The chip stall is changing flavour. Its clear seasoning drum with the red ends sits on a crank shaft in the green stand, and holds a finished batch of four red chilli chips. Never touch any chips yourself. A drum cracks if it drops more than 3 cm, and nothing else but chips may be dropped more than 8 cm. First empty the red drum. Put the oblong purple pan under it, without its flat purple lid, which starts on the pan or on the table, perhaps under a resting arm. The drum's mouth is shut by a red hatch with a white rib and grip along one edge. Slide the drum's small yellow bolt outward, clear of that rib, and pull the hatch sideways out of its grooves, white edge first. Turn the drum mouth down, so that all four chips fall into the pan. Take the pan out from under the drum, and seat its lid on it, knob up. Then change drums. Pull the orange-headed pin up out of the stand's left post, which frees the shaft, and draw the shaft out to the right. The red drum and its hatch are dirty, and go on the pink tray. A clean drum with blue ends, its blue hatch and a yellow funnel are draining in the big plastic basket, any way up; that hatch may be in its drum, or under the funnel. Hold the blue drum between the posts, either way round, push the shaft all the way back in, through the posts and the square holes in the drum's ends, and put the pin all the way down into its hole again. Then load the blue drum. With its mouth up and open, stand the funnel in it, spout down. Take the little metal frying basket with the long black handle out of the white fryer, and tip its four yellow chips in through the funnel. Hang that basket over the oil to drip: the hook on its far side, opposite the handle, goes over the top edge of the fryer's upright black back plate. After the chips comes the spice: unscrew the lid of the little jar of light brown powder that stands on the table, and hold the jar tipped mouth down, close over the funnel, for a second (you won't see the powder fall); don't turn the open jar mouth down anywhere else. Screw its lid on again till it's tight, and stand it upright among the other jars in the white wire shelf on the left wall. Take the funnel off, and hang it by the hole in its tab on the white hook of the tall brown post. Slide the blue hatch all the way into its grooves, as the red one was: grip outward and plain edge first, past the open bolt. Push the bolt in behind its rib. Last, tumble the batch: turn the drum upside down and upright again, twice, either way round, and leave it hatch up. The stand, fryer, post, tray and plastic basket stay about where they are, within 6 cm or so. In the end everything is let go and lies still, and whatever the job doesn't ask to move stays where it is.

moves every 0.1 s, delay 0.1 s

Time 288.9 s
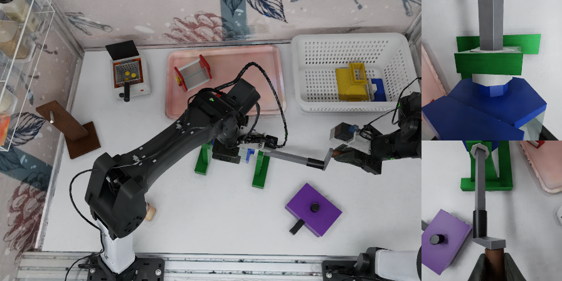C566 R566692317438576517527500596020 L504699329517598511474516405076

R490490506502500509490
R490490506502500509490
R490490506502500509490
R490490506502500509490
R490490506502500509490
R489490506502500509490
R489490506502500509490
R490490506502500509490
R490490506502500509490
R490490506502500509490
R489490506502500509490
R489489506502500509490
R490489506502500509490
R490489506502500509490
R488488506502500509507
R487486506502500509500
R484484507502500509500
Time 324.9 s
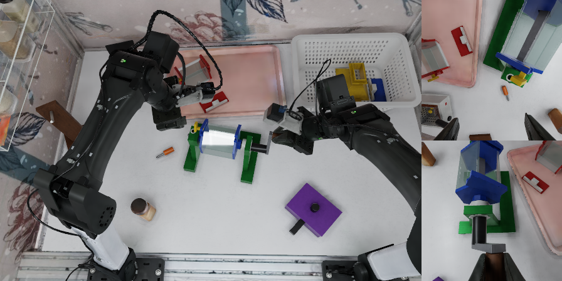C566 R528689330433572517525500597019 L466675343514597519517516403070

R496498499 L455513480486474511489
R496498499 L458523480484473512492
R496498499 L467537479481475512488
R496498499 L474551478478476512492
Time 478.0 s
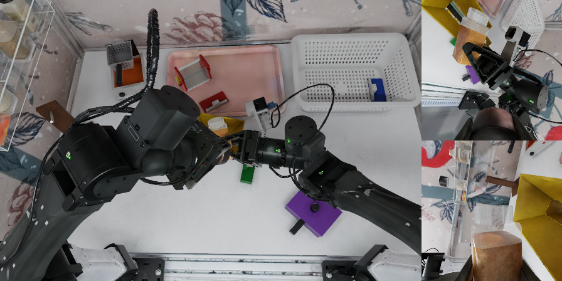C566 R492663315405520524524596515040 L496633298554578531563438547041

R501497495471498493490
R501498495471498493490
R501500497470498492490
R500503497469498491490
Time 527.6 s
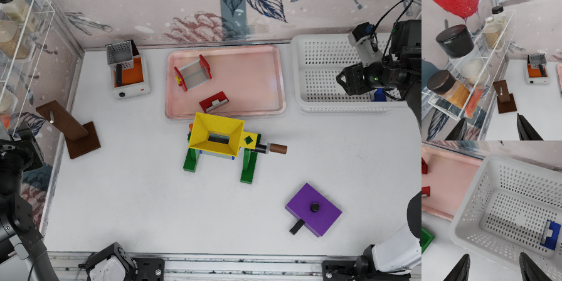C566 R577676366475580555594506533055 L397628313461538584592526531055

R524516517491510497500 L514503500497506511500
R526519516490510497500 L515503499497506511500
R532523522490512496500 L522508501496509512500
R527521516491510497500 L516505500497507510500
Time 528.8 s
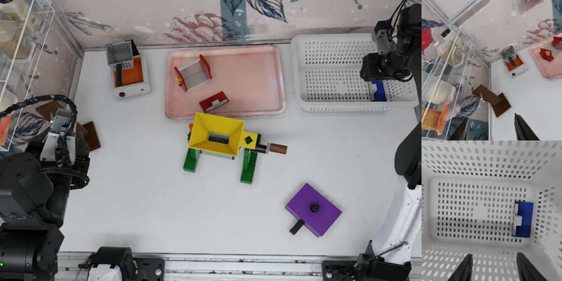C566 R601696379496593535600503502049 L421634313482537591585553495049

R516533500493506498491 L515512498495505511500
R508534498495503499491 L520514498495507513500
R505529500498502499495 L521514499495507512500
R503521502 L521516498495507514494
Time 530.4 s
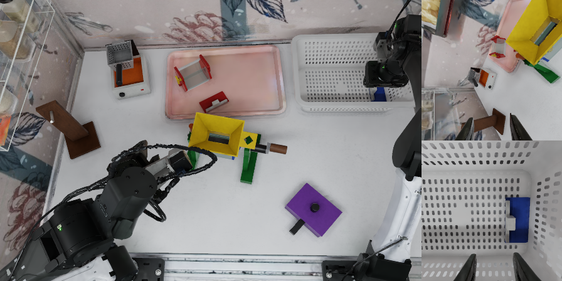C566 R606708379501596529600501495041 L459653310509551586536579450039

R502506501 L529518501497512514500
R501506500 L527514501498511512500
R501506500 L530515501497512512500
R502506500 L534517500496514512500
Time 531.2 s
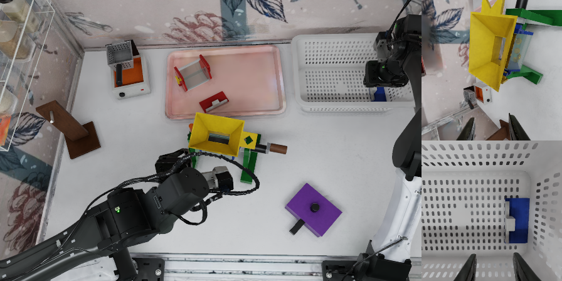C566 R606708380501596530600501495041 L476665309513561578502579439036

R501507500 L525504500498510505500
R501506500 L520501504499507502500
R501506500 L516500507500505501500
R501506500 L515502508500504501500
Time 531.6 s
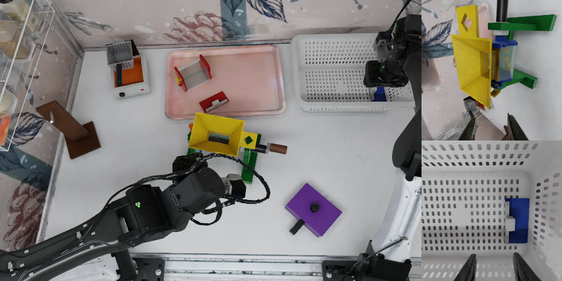C566 R606708380501595530600501495041 L483670309516565574487576436033

R501507500 L514502508500504500500
R501506500 L511502508
R501506500 L509501508501502500500
R501506500 L507503508
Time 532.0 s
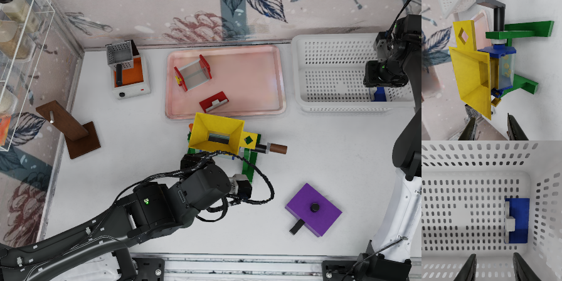C566 R606708380501595530600501495041 L486671310518566573484575436033

R501506500 L505505509
R501506500 L503506509
R501505500 L502505507
R501502500 L502505504
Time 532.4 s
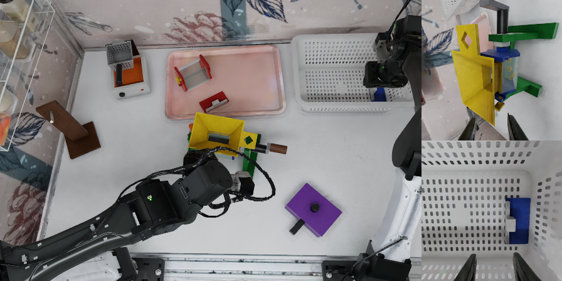C566 R606709380501596529600501495041 L488672312519565574483576437033

L501505503
L500505502
L500505502
L500505502
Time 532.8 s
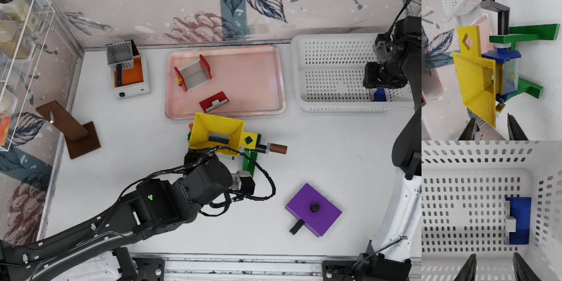C566 R606709380501596528600501495041 L488672312519565574483576437033

L500505502
L500505502
L500505502
L500505502
L499503501
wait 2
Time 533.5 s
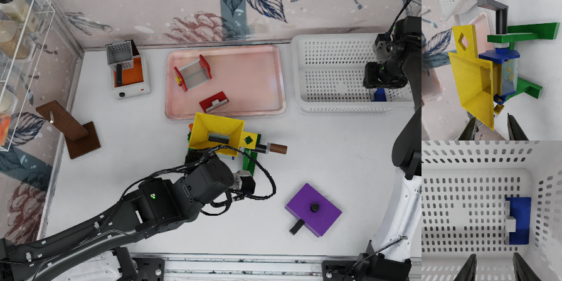C566 R606709380501596528600501495041 L488673313518565573483576437033

hold
L500501502
L500503503
L502507508
L503511512
L504513516500500499500
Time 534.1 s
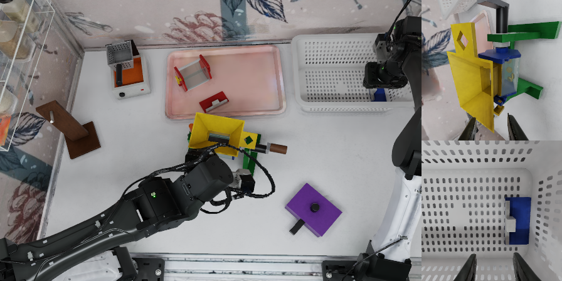C566 R606709380501596528600501495041 L488674314518566573483576437033

L506513517
L507510515
L508508513502501498500
L507504509
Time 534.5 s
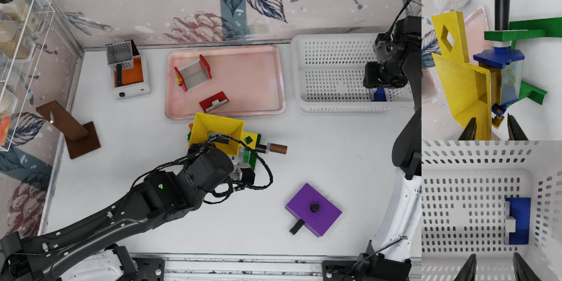C566 R606709380501596529600501495041 L488679319517566573484575436033

L505502507
L504500505
L503500503
L502500501500500500467
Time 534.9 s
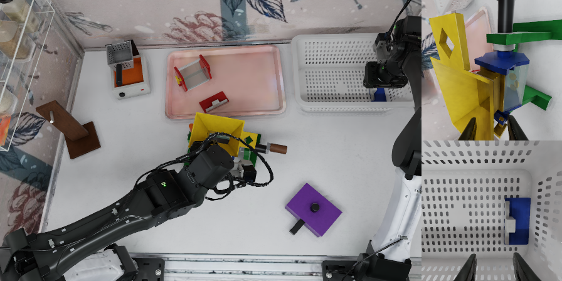C566 R606709380501596529600501495041 L490680321518565574484576437033

L501500500500500500467
L501500500500500500488
hold
hold
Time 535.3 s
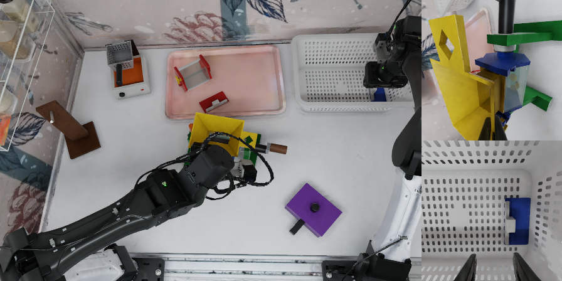C566 R606709380501596529600501495041 L490681321518565574484576437002

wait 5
L501497500
L501495500
L501488500
L501482500
L500471501501498498499
L499463502502495496499
L497462504503488492499
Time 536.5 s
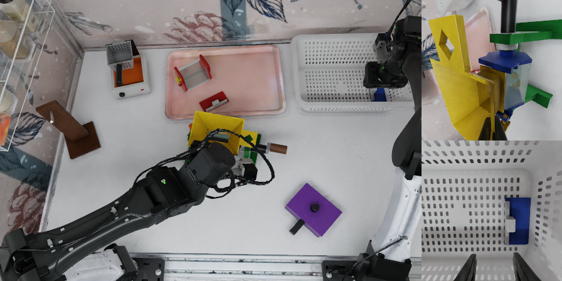C566 R606709380501596529600501495041 L490677321517566573484575436002

L494466505504481489499
L491471506504476487499
L490473506504474486499
L487472506505473486499
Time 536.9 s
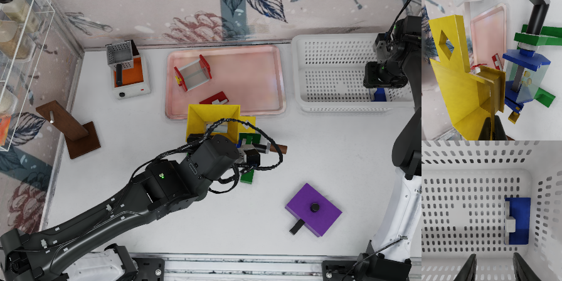C566 R606709380501596529600501495041 L490669323512563577501577436002

L484472506507472485499
L479476505507471486499
L475480504508471486499
L470484504509471487499
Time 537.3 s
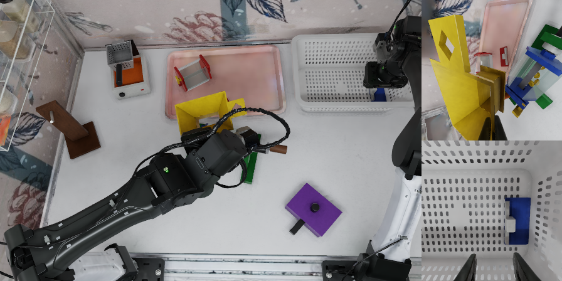C566 R606709380501596529600501495041 L486664325501560580526577442002

L466486503510471487499
L460490503511471488499
L455493502512470489499
L447499501512470491499
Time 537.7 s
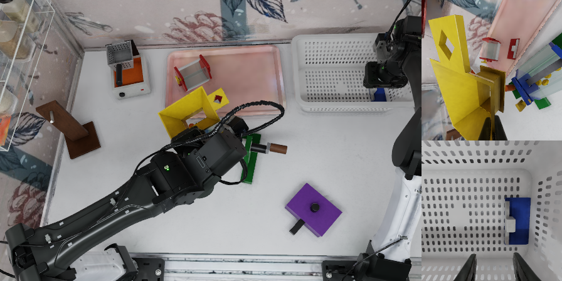C566 R606709380501596529600501495041 L479663326488557581549575455002

L443502499513471492499
L453498498512478493499
L455496498512479493499
L455496498513478493499
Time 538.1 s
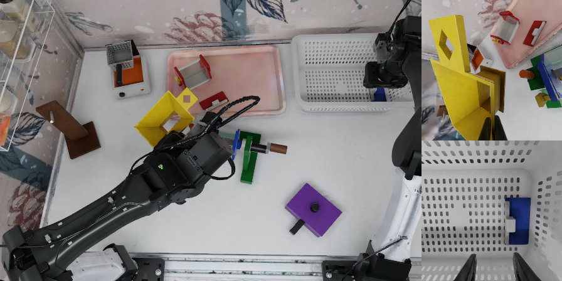C566 R606709380501596529600501495041 L466668326472554579562573472002

L459496499512480494499
L457498498512480495499
L455499498513479494499
L460497498513481495499
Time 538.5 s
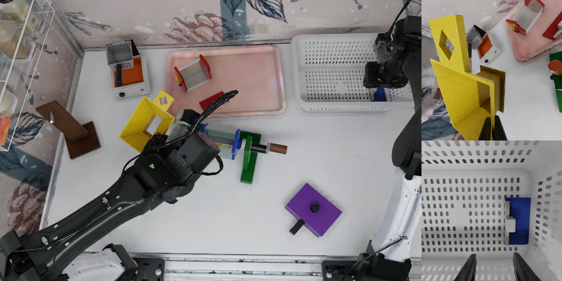C566 R606709380501596529600501495041 L455672327461552576570570489002

L458498498513480495499
L457499498514479495499
L461498498512481496499
L459498497512481496499
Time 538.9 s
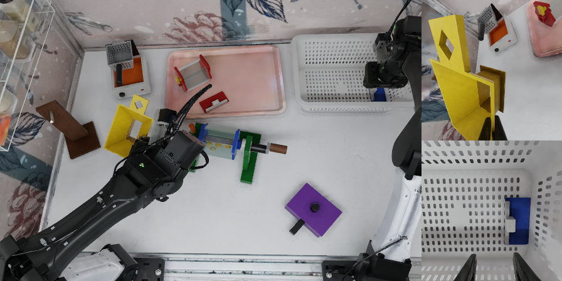C566 R606709380501596529600501495041 L443676327450550570575566507002

L458498497513480496499
L461498496512482497499
L461499496512481497499
L459500497513480497499
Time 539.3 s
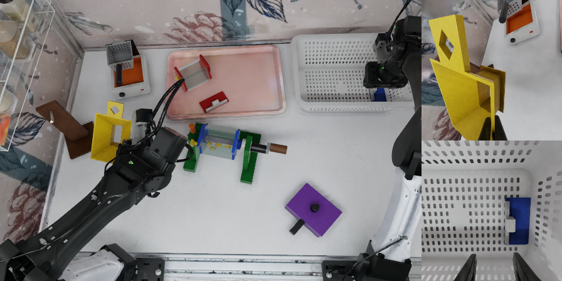C566 R606709380501596529600501495041 L432680327440549563576561524002

L463498497512482498499
L461500496511481498499
L460500497512481497499
L464500497510483498499
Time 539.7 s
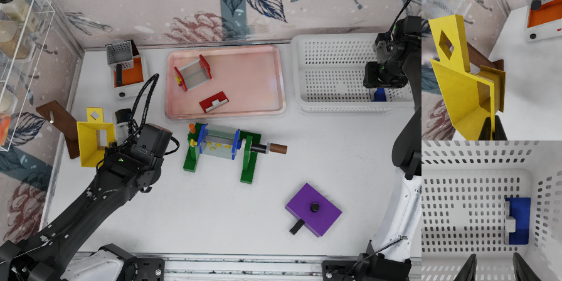C566 R606709380501596529600501495041 L420683326432549555573554542002

L463504496510482498499
L464506498510482497499
L467507498508484497499
L470507498506485497499
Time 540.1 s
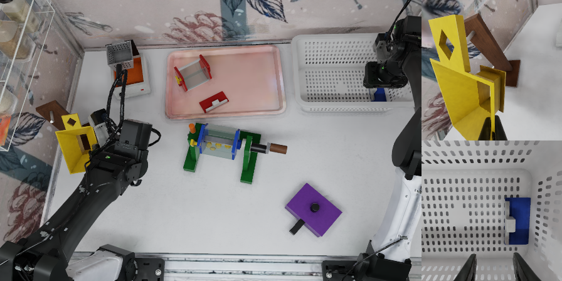C566 R606709380501596529600501495041 L408686326424548545565547560002

L475505500506488497499
L476505500505488497499
L481502501505491498499
L486500504503494498499
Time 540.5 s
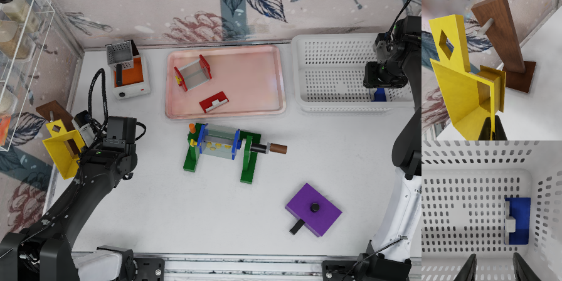C566 R606709380501596529600501495041 L400689326421549536558542570002

L489497507502495499499
L490495508501496499499
L491493509501497499499
L493491506502497500499
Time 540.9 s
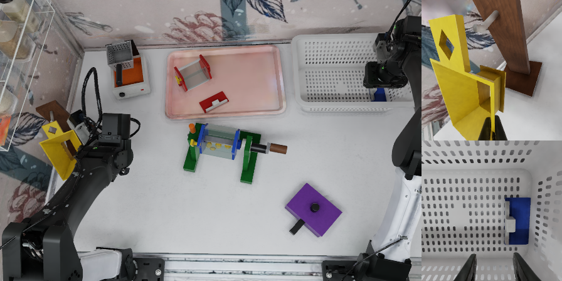C566 R606709380501596529600501495041 L397691327421552532556541572002

L494491507501498500499
L495491508499499500499
L494491508
L495491505
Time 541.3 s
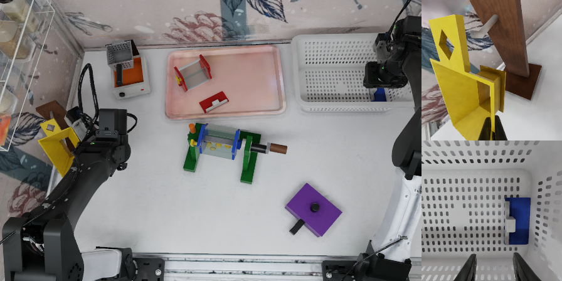C566 R606709380501596529600501495041 L396691329421553531556540573002

L496492502
L497492501
L497492501
L497492501
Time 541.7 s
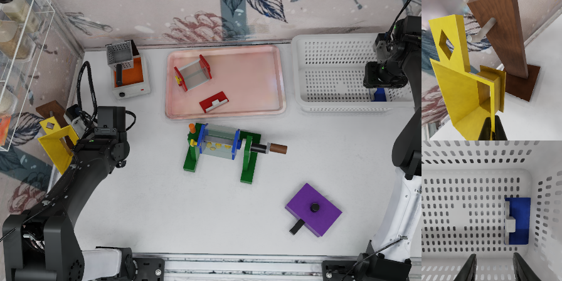C566 R606709380501596529600501495041 L395691330422554531556540573002

L496491500
L496491500
L497491500
L497491501
L497491501
L497491501
L497491500
L497491500
L497492500
L497494499
L497494499
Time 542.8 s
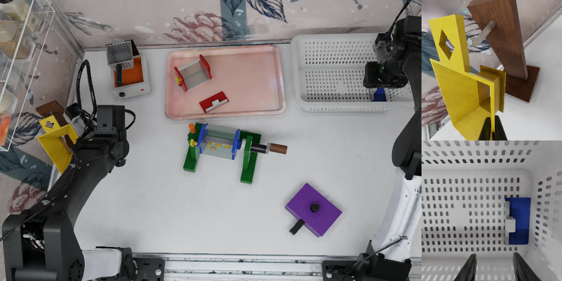C566 R606709380501596529600501495041 L395691331422554531556540573002

L497494499
L497494499
L497494499
L497495499
L498496498
L498497498
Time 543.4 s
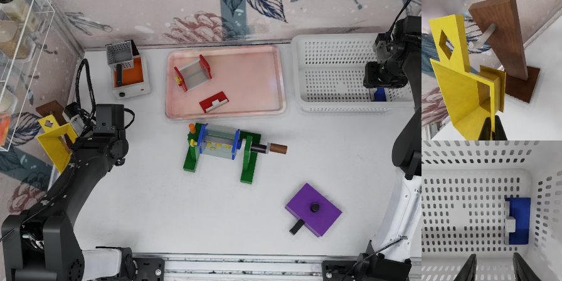C566 R606709380501596529600501495041 L395690331421554531556540572002

L498497498
L498497499
L499497499
L499497499
L499497499
L499497499
L499497499
L499497499
L499497499
L499497499
L499497499
L499497500
L499498500
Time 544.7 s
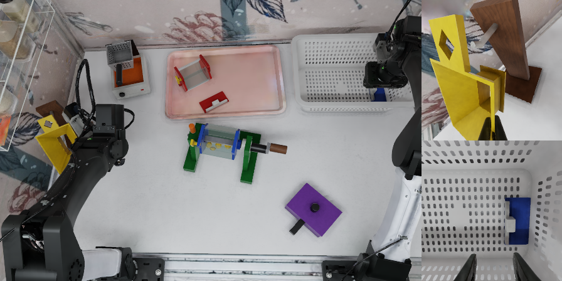C566 R606709380501596529600501495041 L395690331421553530555541572002

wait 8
L500500501
L500502503
L499504504
L499506505500500499499
L498509506
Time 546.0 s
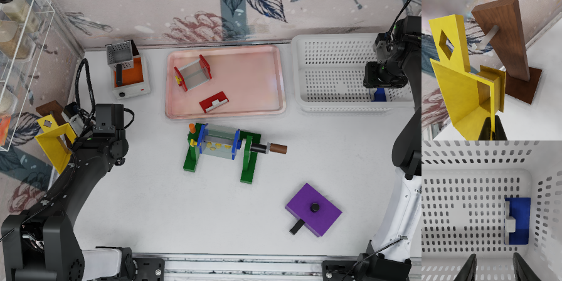C566 R606709380501596529600501495041 L394689331421553530555541573002

L498511507
L498512508
L499511508
L499511508
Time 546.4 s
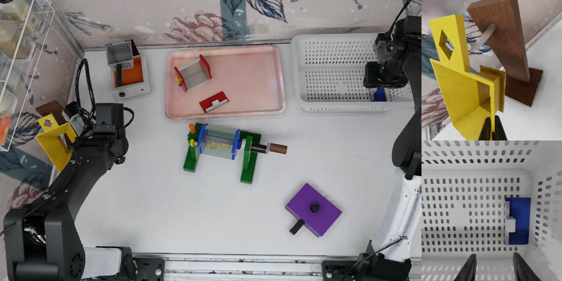C566 R606709380501596529600501495041 L394691332420553530554541573002

L499512508501501499499
L499512508
L499513508501501499499
L499515507501502499499
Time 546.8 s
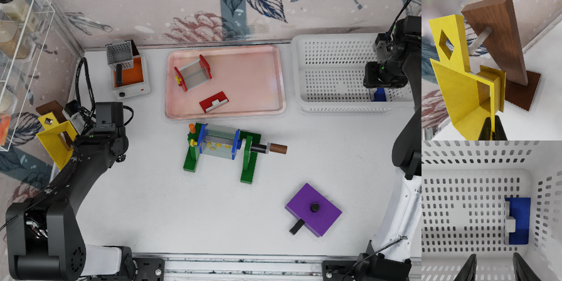C566 R606709380501596529600501495041 L393692334420552531554540574002

L498516506501502500499
L498518505502501500499
L498520505502502501499
L499521506502502501499
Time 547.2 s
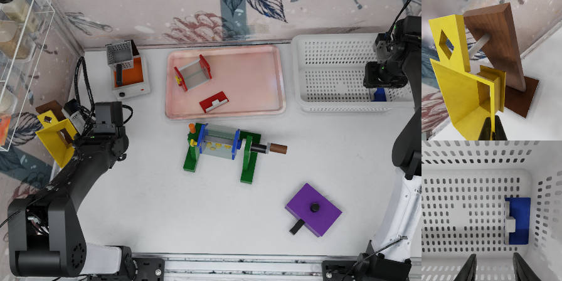C566 R606709380501596529600501495041 L392692336419549532553537576002

L500522506501503500499
L500522506500503499499
L502522504499504498499
L503522503498504497499
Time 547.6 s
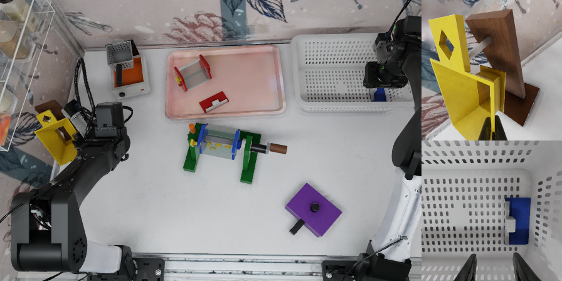C566 R606709380501596529600501495041 L390693338416543534550534580002

L504522502497504496499
L505521501496504496499
L505521500495505496499
L505521500495505496499
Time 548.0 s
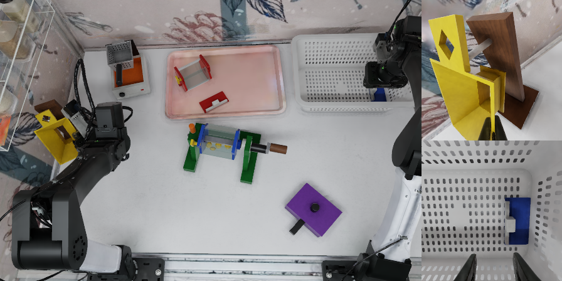C566 R606709380501596529600501495041 L390693339416541535549533581002

L505521500495505496499
L505521500494505495499
L505521499494505495499
L505521499494505495499
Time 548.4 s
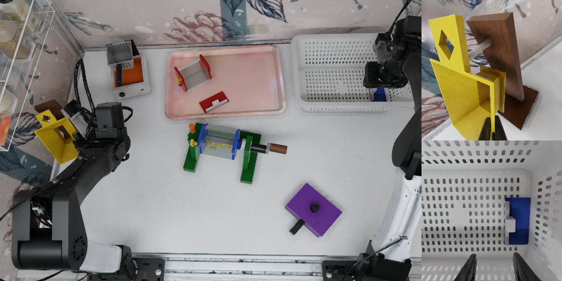C566 R606709380501596529600501495041 L390693339416541535549533581002

L505521499494505495499
L505521500494505495499
L506521500494505495499
L505521499495504495499
L505521499495504496499
L500500500500500500499
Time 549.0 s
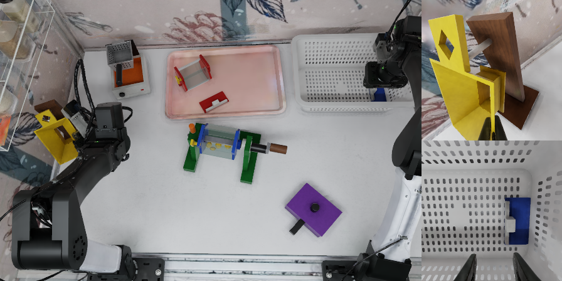C566 R606709380501596529600501495041 L390693339416541535549533581002

hold
hold
hold
hold
L500500500
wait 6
L500500500
L501500499499501499499
L501500496496503497499
L502501494493505496499
